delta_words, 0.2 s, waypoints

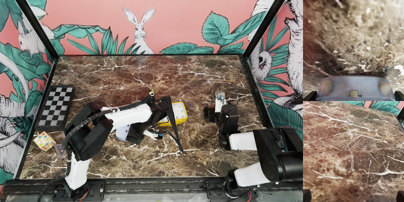R 319 769 447, 12 42 90, 98 -22 -3, 96. L -82 802 324, -39 92 10, -23 1 -97, 90. Camera 836, 0 85 52, 100 0 0

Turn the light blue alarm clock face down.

R right 0 L left 7 down 4 tipleft 2 open 6
